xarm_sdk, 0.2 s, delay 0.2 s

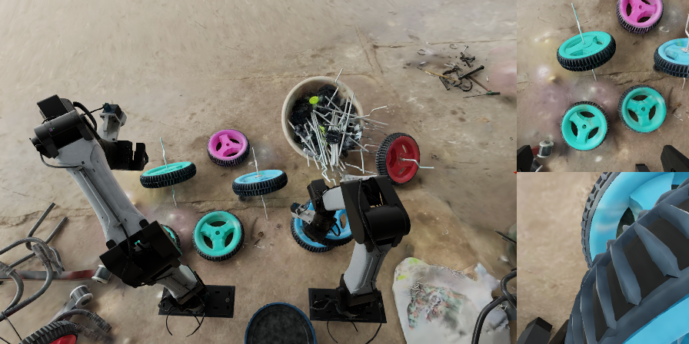R 233 -159 144, -5 -1 -100, 77 -64 -3, 42. L 283 381 514, 47 -1 -88, -2 -100 0, 95. Camera -116 30 1089, 54 2 -84, 3 -100 -1
right.set_servo_cartesian([233.1, -159.2, 143.5, -178.1, 2.5, 50.1])
right.set_gripper_position(376)
left.set_servo_cartesian([282.6, 380.9, 514.4, -180.0, -28.3, -0.9])
left.set_gripper_position(850)

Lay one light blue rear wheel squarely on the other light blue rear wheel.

right.set_servo_cartesian([249.4, -137.1, 138.8, -180.3, 0.3, 46.9])
right.set_gripper_position(0)
left.set_servo_cartesian([282.6, 380.8, 514.4, -180.0, -28.3, -0.9])
